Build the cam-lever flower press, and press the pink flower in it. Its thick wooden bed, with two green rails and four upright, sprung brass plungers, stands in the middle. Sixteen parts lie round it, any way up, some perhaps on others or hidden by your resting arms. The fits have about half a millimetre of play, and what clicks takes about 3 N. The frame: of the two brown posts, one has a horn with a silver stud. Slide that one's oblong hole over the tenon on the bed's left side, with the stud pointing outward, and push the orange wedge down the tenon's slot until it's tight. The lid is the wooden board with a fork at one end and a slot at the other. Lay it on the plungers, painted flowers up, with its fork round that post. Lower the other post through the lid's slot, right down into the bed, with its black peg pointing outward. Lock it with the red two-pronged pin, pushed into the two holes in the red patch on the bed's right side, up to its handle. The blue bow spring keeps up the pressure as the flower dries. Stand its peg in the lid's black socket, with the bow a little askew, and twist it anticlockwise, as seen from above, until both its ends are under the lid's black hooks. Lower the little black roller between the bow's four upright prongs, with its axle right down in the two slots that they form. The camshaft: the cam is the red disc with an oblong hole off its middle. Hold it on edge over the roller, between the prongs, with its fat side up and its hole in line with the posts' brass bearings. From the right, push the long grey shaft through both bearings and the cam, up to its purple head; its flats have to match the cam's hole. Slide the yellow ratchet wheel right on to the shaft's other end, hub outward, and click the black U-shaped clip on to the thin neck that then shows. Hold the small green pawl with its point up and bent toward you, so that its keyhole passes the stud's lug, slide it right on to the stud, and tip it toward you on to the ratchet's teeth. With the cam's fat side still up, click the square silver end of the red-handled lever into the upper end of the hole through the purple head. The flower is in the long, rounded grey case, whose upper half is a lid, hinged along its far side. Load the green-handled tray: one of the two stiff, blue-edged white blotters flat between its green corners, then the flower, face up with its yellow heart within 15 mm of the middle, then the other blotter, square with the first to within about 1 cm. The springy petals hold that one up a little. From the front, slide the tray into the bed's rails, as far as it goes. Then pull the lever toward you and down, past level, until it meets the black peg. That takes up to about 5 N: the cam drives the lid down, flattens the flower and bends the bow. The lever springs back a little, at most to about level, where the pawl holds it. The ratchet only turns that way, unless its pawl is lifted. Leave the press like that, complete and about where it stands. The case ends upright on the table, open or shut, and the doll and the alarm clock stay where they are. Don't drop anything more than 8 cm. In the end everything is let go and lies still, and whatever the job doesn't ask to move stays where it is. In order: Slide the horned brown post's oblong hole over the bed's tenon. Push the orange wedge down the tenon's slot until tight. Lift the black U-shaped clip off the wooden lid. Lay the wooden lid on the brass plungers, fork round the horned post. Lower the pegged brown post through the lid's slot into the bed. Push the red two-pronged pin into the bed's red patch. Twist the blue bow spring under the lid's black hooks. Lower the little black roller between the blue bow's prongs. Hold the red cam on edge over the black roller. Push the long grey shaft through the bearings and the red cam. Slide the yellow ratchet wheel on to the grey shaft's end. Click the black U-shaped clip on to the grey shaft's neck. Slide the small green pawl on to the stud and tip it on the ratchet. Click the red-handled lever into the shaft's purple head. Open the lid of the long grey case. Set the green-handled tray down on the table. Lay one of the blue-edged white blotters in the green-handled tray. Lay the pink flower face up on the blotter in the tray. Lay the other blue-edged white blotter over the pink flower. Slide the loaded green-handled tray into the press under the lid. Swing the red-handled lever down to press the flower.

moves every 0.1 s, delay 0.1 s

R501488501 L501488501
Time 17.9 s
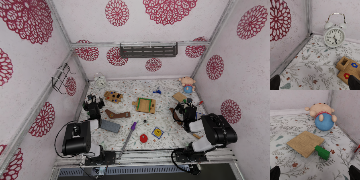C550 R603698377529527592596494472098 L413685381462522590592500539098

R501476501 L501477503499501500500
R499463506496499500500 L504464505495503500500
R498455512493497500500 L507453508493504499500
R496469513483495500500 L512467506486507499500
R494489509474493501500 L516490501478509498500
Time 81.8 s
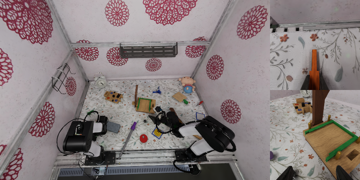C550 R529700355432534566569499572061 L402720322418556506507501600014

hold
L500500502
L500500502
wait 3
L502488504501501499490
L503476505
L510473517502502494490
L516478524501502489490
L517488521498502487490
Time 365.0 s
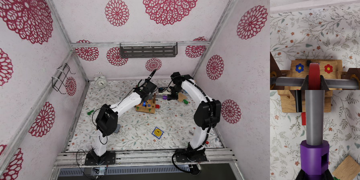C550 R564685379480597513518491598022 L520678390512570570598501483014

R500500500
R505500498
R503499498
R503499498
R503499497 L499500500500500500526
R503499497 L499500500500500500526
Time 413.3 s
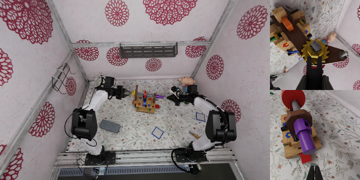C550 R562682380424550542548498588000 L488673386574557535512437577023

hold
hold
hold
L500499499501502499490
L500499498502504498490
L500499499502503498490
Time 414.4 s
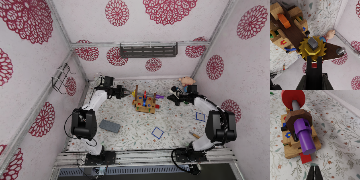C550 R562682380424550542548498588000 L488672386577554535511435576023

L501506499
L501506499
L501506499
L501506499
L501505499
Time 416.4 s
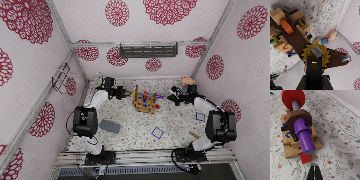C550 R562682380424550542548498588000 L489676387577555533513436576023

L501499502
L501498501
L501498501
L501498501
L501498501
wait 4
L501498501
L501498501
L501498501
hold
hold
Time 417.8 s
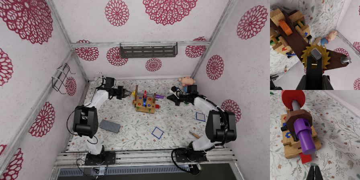C550 R562682380424550542548498588000 L489676388577554533513435575023

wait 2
L500502502
L501504504
L501506505
L501507506
L501507506
L501508506
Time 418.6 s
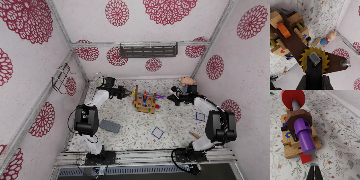C550 R562682380424550542548498588000 L489678390577554533513435575023

L499508505499499501490
L496509504498498502490
L494510504498497502490
L493513504498497503490
L492515504497496503490
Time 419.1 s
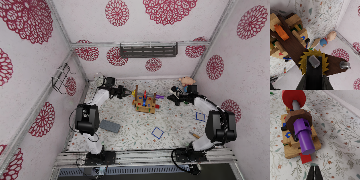C550 R562682380424550542548498588000 L490678391578553534513435575023

L492514503497496503490
L493513502497496503490
L494510500497497503490
L494510500497497503490
L493510500497497503490
L493510500497497503490
L494510500497497503490
L495510500497497503490
L495509499497498502490
L495509499497498502490
L495509499497498502490
L495509499497498502490
L496509499497498502490
L496509499497498502490
L500503498499500501490
L504498498500501499490
L504498498500501499526
L504498498500501499526
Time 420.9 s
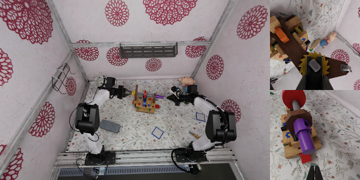C550 R562682380424550542548498588000 L489680392577554534513435575026

L504498498500501499522
L508489499503503496500
L510481500505504495500
L511479500506505494500
L511479500506505494500
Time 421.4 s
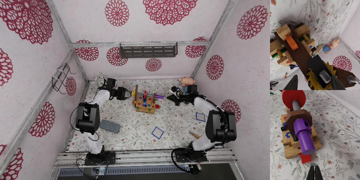C550 R562682380424550542548498588000 L487685391573560534513439578048

L502476498505504494500
L492474497505503495500
L485473495504502497500
L480471493504501498500
L487473494505502499500
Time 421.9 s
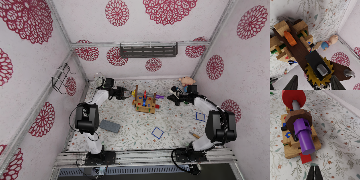C550 R562682380424550542548498588000 L484681391576556534511438578048

L495478494505503499500
L496487498507504503500
L491494502509504507500
L482501507512505513500
L473507511515505518500
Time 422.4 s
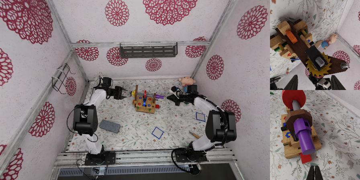C550 R562682380424550542548498588000 L482679390575557534516435574048

L467514513515507522486
L465521512514508524486
L464525510513510526492
L464527507512512527500
L463526506510513527500
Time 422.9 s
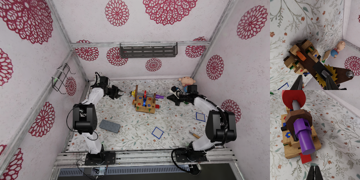C550 R562682380424550542548498588000 L470685394562568539539430560034

L462524505510514527500
L461523503508516527500
L461523501507517527500
L461522499506518527500
L461522497504519527500
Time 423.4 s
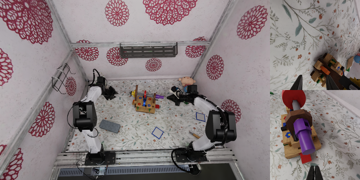C550 R562682380424550542548498588000 L457693395547580537567440545034

L460521495502520526500
L460520495501520526500
L460520492500521525500
L460519490499522525500
L461518489497523523500
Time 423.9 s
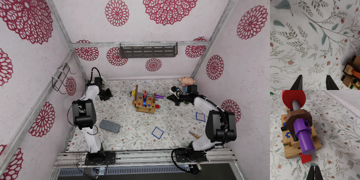C550 R562682380424550542548498588000 L444700394531590531588461526034

L461516489496524523500
L462515487494524522500
L462515485493525521500
L463514483492525520500
L463513481491526519500
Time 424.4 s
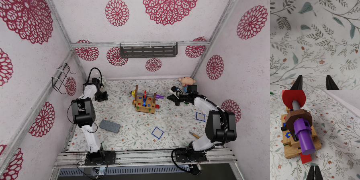C550 R562682380424550542548498588000 L431705390516597521599484502034

L464511481489526517500
L464510481489526516500
L465509480487527515500
L466509477486527515500
L467507477485527514500
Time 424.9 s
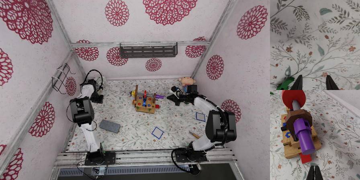C550 R562682380424550542548498588000 L418708386502600509597500474034

L467506477484527513500
L468505476484527511500
L470504477484525509500
L477503479486520507500
L481502482487518506500
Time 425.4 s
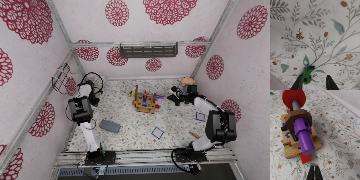C550 R562682380424550542548498588000 L408710380491600497585506448034

L484502483487516505500
L485501484488514504500
L486501485488512503500
L488501485490509503500
L489501486490509502500
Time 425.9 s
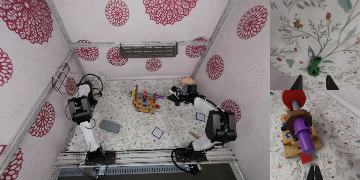C550 R562682380424550542548498588000 L404710377486599491577504436034

L490501485490509502500
L489502485489509502500
L490502486490508502500
L493501488492506501500
L495500490493504501500
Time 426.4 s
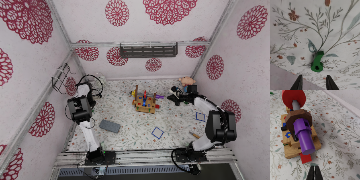C550 R562682380424550542548498588000 L401710376483598487571503430034

L497500490494503501500
L497501491494502501500
L497501491494502500500
L498501492495501500500
L499500494497500500500
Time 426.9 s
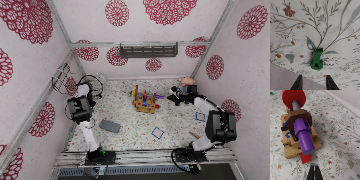C550 R562682380424550542548498588000 L400710374483597484569500428034

L499500496
hold
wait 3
L500508501
L500516501
L499516501
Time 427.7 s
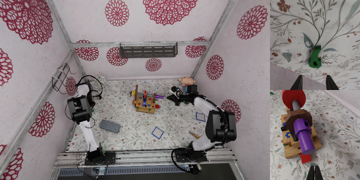C550 R562682380424550542548498588000 L400711373482597482570499428034

L499520500500501500500
L498519501
L499516501
L498515502
L498514502
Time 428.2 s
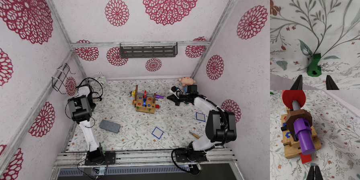C550 R562682380424550542548498588000 L400716373483597482569499428034

L498514501
L499514500
L499514500
L499514500
L499511500
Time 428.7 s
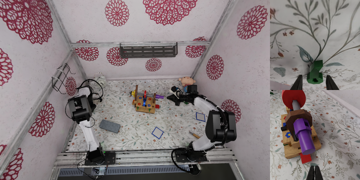C550 R562682380424550542548498588000 L399720372483597482569499428034

L499509500
L499506500
L500506500
L500505500
L500506499
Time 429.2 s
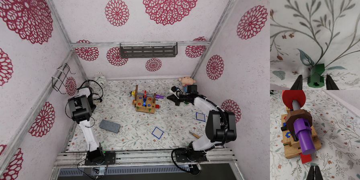C550 R562682380424550542548498588000 L399721373482597483569500428034

L501504499
L500503500
hold
hold
hold
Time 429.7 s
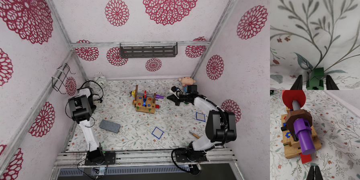C550 R562682380424550542548498588000 L399722372482597482569499428034

hold
hold
L500499500500500500466
L500499500500500500466
L500499500500500500487
L500499500500500500488
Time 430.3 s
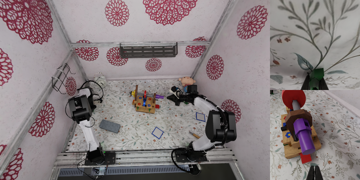C550 R562682380424550542548498588000 L399722372482597482569499428013

L500499500500500500488
L500499500500500500488
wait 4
R493494494500499502538 L504487502
R487489488500497504538 L508474503501500500490
R480481478500496507524 L519471511508497501490
R475472470501494510500 L529473516514494503490
R477473474501495509500 L529477515514494503490
R478472473501494510500 L534478520519492502490
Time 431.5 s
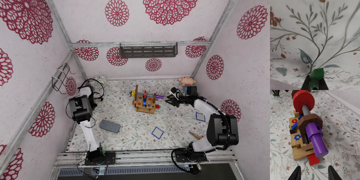C550 R557678373420546540545501589038 L405716375480597487570504429013

R478475471500494510500 L534482523522489501490
R480480473499494509500 L529485519520489500490
R482480475500494508500 L534483523523488499490
R484481478500495508500 L539481525525488497490
R487486481499496507500 L534483521522489497490
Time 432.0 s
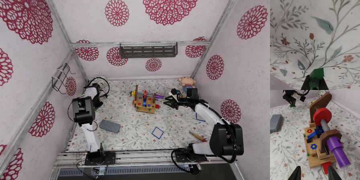C550 R552672364415539535540505591038 L416714379479598502576518438013

R490488487500497505500 L537480522524489495490
R494491493501498503500 L539479522526488493490
R495494495501498502500 L534481518523490493490
R496494495501498502500 L539478519524490491490
R496494495501498502500 L542476520526489490490
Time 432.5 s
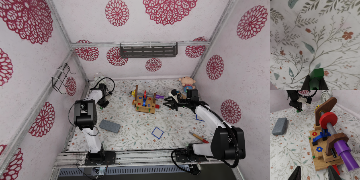C550 R550671362413537534539507592038 L429711383481596520582526450013

R496494495 L536479516522490490490
R496495496 L541476515523491488490
R497496498 L542474516525490486490
R499498499 L536476513522491487490
L540473512522492485490
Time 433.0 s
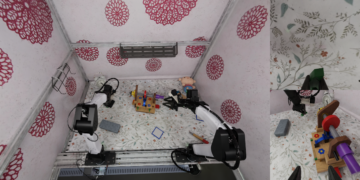C550 R549669361412535533537507593038 L442708384488592537589527463013

L543471512523492483490
L537475509520493484490
L541472507521493482490
L543470506522492480490
L536472505519493482490
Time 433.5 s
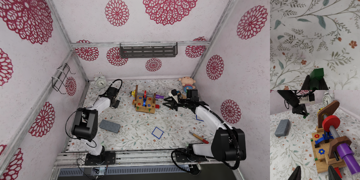C550 R549669361412535533537507593038 L455704383497586551595519473013

L540469503520494480490
L541467502520494477490
L534471501517495480490
L538468499517496477490
L540466497518496475490
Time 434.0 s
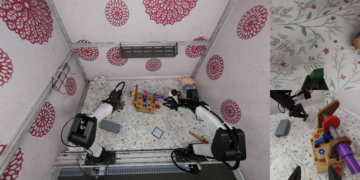C550 R549669361412535533537507593038 L468700380509578562598504480013

L534470497516496478490
L537466494515497476490
L538464493516497473490
L531468494514498477490
L534466490513499475490
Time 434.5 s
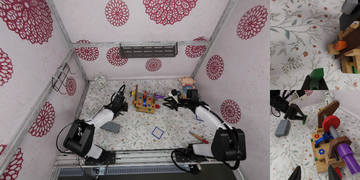C550 R549669361412535533537507593038 L479696374523568570597485482013

L535463488513499472490
L528467490511499476490
L531465485511500474490
L532463483511500471490
L534463476510501468490
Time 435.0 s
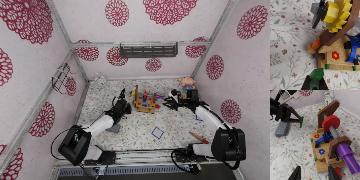C550 R549669361412535533537507593038 L488691368536557574592465482013

L536460473509503465490
L534456476508502464490
L533455477507502463490
L535453479505502463490
L536453480503502463490
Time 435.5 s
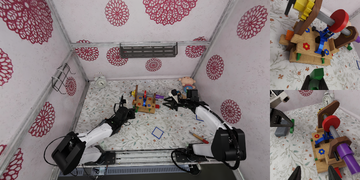C550 R549669361412535533537507593038 L500685357554540574575437479013

L539451486501501463490
L540450491500499463490
L529458497500498471490
L532460507500496475490
L536457515500494476490
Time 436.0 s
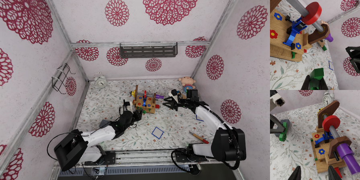C550 R549669361412535533537507593038 L513678352564528572554418484013

L543457519500494476490
L532462512501495480490
L528468514502494482490
L526472516502493485490
L530476518502494486490
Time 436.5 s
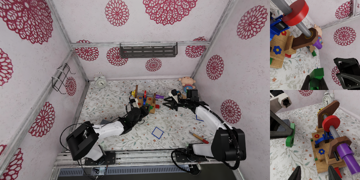C550 R549669361412535533537507593038 L526674359562523575544411491013

L527477515502495487490
L519476511503496488490
L517476508503496489490
L516477506503497489490
L516479505503497490490
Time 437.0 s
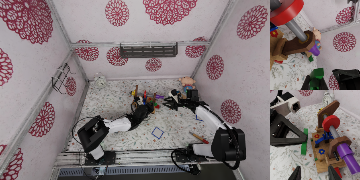C550 R549669361412535533537507593038 L533674365558522578541409495013

L514481504503498490490
L513481504503498491490
L512480504503498491490
L513479504504499491490
L512480503504499491490
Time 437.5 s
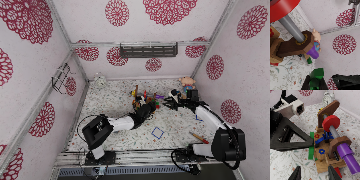C550 R549669361412535533537507593038 L537675367557522579539408497013

L510481501504499492490
L508480499504500492490
L507478498504500491490
L507478499504500491490
L507477499504500491490
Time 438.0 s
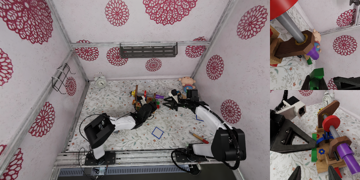C550 R549669361412535533537507593038 L537676367556522580539408498013

L507478499504500492490
L506480499504500493490
L503485499503500494490
L501491500502500496490
L500495500
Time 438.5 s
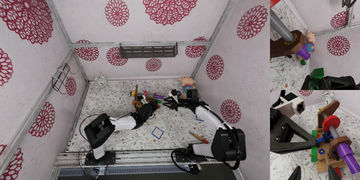C550 R549669361412535533537507593038 L539670367557516580533406495013

hold
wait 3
R496501502
R491502503
R488504505499500499500
R488504506
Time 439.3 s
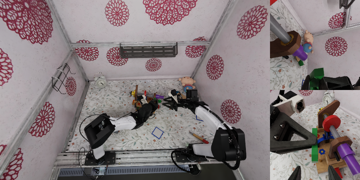C550 R548669361412535532537507593038 L539670367558515580532405494013

R490503507
R491504509
R491505508
R491506508
R493506507
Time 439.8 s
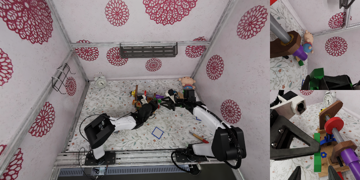C550 R544670362412536532537507593038 L539670367558515580532405494013

R495505507
R497503506
R497503505
R497503504
R497503504
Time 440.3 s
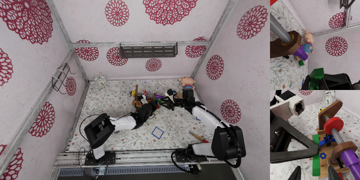C550 R544671363413536532537507593038 L539670367558515580532405495013

R498503503
R499501502
hold
hold
hold
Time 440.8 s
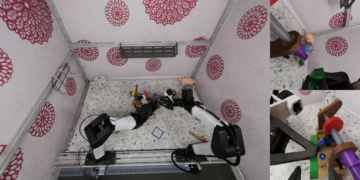C550 R543671363413536533537507592038 L539670367557515580532405495013

R500500500500500500463
R500500500500500500463
R500500500500500500484
R501500500500501500492
R501500500500501500492
